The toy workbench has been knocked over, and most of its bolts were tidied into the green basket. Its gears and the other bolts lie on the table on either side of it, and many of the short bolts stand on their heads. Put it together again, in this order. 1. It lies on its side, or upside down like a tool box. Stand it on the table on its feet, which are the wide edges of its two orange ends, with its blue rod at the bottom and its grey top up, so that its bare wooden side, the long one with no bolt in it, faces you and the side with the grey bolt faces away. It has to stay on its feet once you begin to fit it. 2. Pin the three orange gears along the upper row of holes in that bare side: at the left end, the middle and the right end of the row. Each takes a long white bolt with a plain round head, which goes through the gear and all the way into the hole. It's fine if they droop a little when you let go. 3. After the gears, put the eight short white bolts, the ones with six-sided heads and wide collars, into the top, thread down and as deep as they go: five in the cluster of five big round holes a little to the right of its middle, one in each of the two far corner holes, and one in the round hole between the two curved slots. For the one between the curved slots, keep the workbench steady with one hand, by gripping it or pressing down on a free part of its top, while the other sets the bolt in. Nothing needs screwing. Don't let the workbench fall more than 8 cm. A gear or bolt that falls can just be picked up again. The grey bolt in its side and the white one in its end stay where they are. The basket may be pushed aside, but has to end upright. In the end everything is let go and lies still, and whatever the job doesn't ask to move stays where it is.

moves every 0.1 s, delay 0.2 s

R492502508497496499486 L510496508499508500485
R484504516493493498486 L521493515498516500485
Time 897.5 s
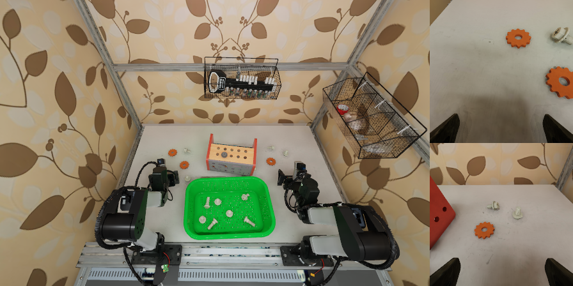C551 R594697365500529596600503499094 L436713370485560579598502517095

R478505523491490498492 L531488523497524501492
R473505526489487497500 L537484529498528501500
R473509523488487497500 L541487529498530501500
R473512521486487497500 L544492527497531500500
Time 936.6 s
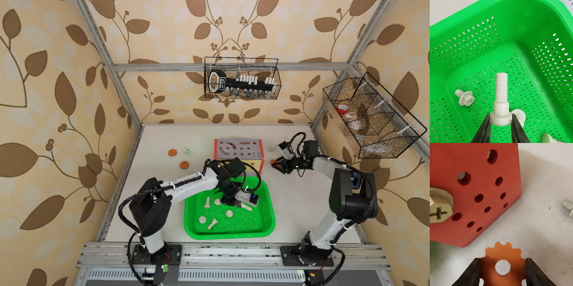C551 R579701378437564544569520569049 L529695321546587480457502410024

R488453484505502519490 L505474516498485485490
R487451483504501521490 L506471517498485483490
R489459483503500518490 L506474515498487485490
R484457482502498519490 L506473518498486484490
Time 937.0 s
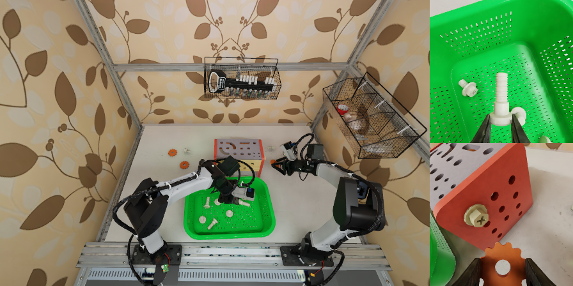C551 R576693373428552547567533566049 L527695324552584483471499404024

R479456481501496520490 L507472519498485483490
R480462482501496518490 L506473516498487484490
R474461482500494518490 L506470519498487482490
R466461484499492519490 L507468521498486481490
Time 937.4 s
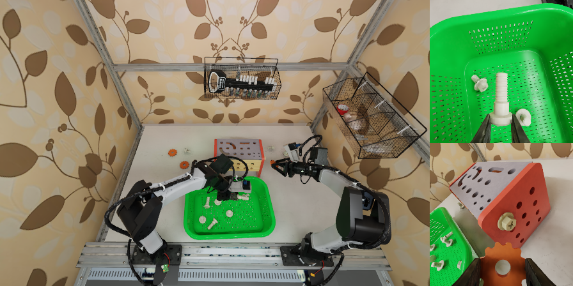C551 R572685367420539546560547564049 L526693329561579489486498401024

R469465486499492516490 L506471519499488482490
R466466489498491516490 L506469520499488482490
R464465491498491516490 L507467521499488481490
R465468492499491514490 L506468520500489482490
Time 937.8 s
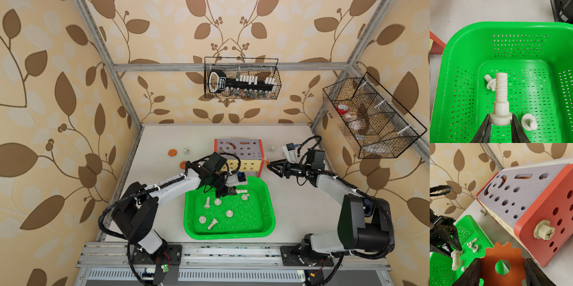C551 R563679362412528539548561563049 L525691334569572496500494400024

R466468492499491515490 L505467521500489481490
R469468494499492514490 L505466520501490481490
R470471494499492513490 L505466519501491481490
R477476497500494510490 L506467516502493483490
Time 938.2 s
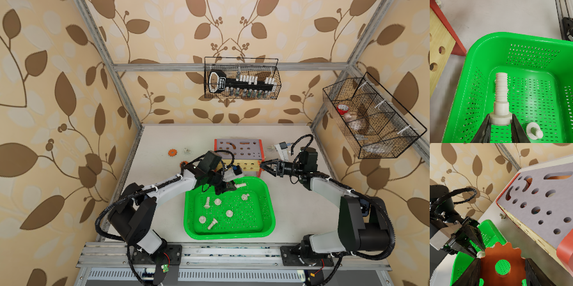C551 R552673359406517529532572562049 L524689339576565503513489401024

R481482498502497507490 L506467514503495484490
R484487498504499505490 L505467513503495485490
R485490498505500504490 L504468513504496486490
R488492501505501503490 L504469512504497487490
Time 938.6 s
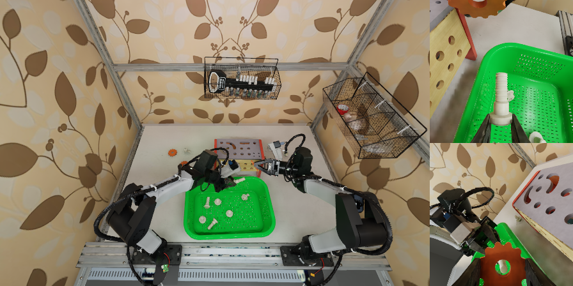C551 R544670357403509522521578560049 L524688343581558508521484404024

R491492503505502502490 L504469510505498488490
R492491503506503502490 L504471509504498488490
R491492503506503501490 L504473508504498489490
R491494503506503501490 L503472508504498489490
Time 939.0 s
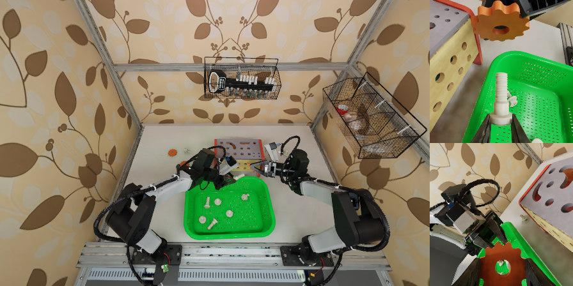C551 R540670355402507519517579559049 L524686346583554511525481405024

R493494504505503501490 L503473507505499490490
R496493505505503501490 L503474506506499491490
R499492505505503501490 L504475504506500492490
R499491505506503501490 L504475503506501492490
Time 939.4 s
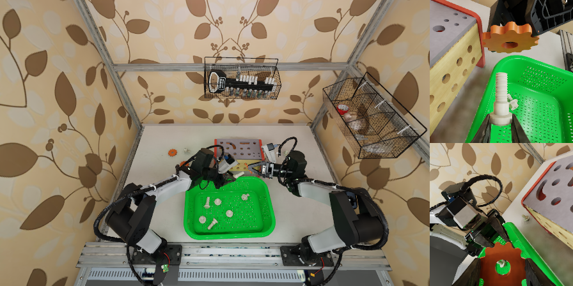C551 R538671354402506519516579559049 L524685348585551513527478406024

R499492505506503500490 L504475503507501492490
R499492505506503500490 L504475503507501493490
R499493504505503500490 L503478503506501494490
R500493503505502500490 L502485502504501496490
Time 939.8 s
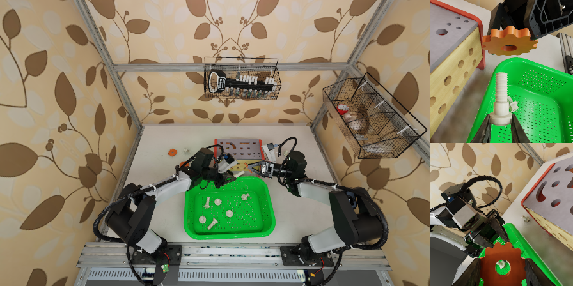C551 R538670355402506520517579559049 L524683348586549514527479406024

R500494501504501500490 L501492502502501498490
R500495500503500500490 L501497502
R500495500 L500498501
R500495499 L501499502
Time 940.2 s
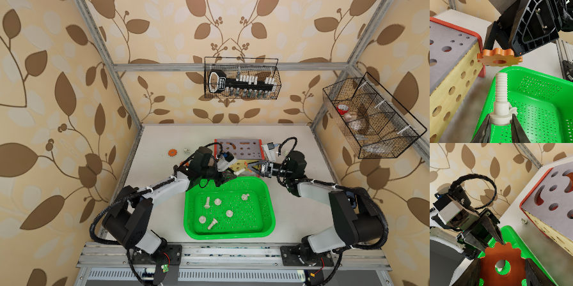C551 R538670355403505522518578560049 L525679348588545515525481405024

R500495499 L501499502
R500496500 L501499502
R500497500 L501499502
hold
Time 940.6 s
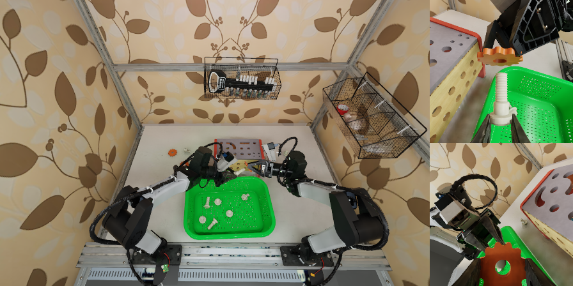C551 R538669355403505522518577562049 L525679348588545515525481405024

hold
L499503500
L499503499
L499504499
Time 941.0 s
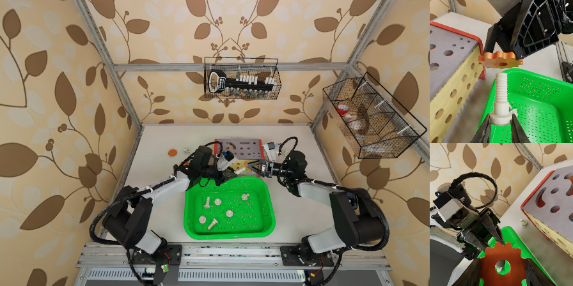C551 R538669355403505522518576562049 L525678349589544515525482405024

L500503499
L500503499
L500503499
L500503499
L500502500
L500502500
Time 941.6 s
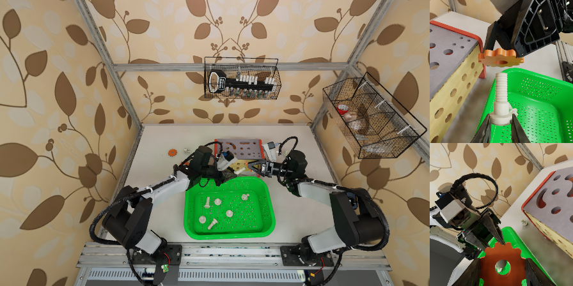C551 R538669355402505522518576562049 L525678349588544515525482405024

R497501499 L500502500
R495502498
R494502498
R494503499
R495504499
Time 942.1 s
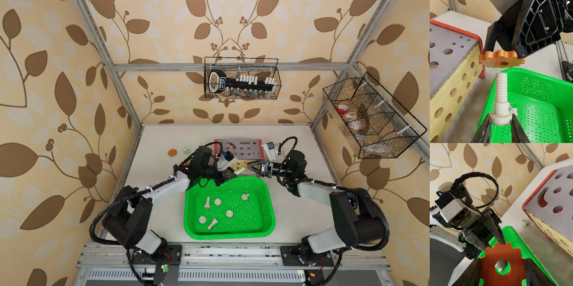C551 R537669355402505521517576562049 L525678349588544515525482405024

R494505500
R494506499
R496506500
R498507501
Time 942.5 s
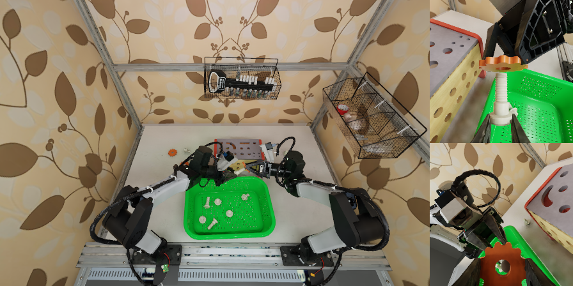C551 R535669354402505520517576563049 L525678349588545515525481405024

R500508501
R500508500
R500508500
R500508500
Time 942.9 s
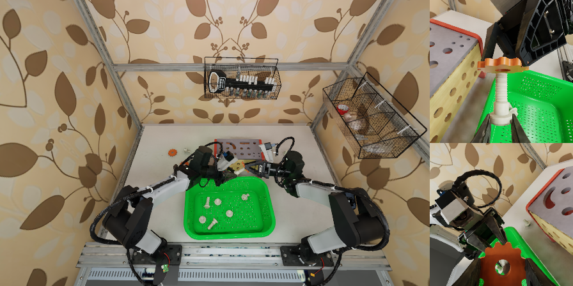C551 R534668354402505520517575564049 L525678349588545515525481405024

R500508500
R499507500
R499505501
R499504500
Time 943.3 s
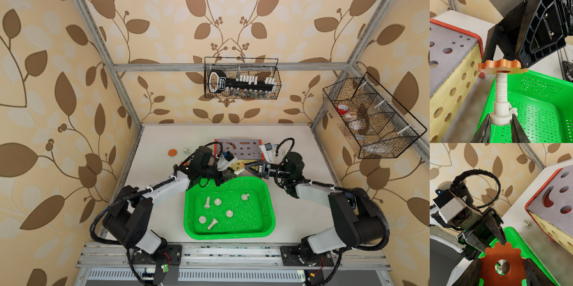C551 R534669354402505521517576563049 L525678349588545515525481405024

R500504500
R500503499
R500502499
R500502499
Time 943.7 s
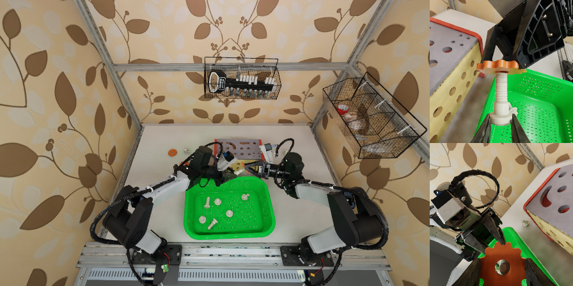C551 R534670354403505522518576563049 L525679349588545514525481405024

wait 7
R500503499
R499505498
R499505498
R499505498 L501498501
R499504498 L501497501
R499503498 L501497501
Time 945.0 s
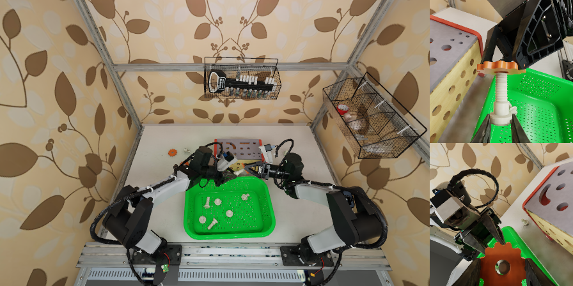C551 R534671354403505522518576562049 L525679348588546514525480405024

R499503498 L501497501
R499502498 L500498501
hold
hold
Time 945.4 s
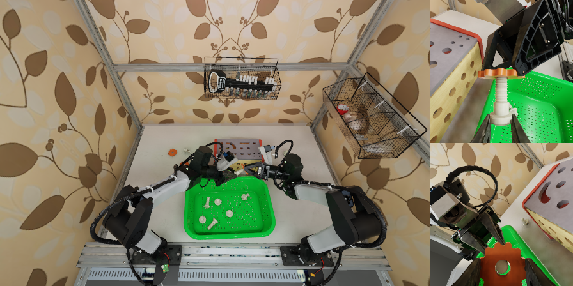C551 R534671354403505522518576562049 L525679349588545514525481405024

R498501499
R496501498
R494503497
R493504497501501500490
R492504498
R493505499
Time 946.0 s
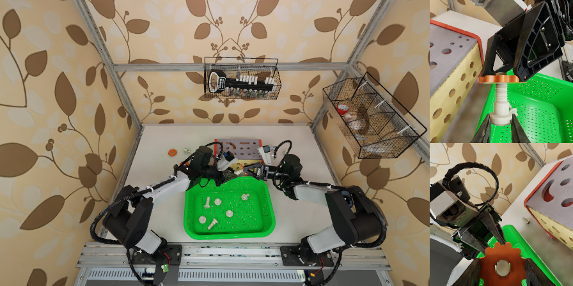C551 R533672353402505521517576562049 L525678348588544514525482405024

R493505500
R496503501
R498501502
hold
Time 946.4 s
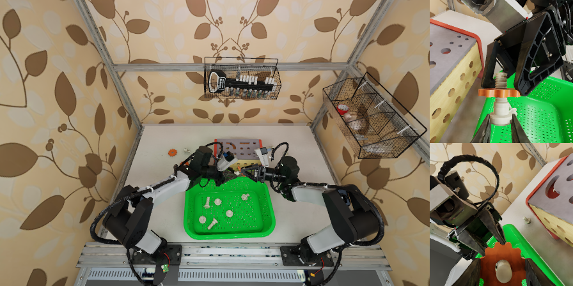C551 R530673352402505521517576563049 L525679348588545514524481405024

hold
hold
hold
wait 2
R501500501500501499520
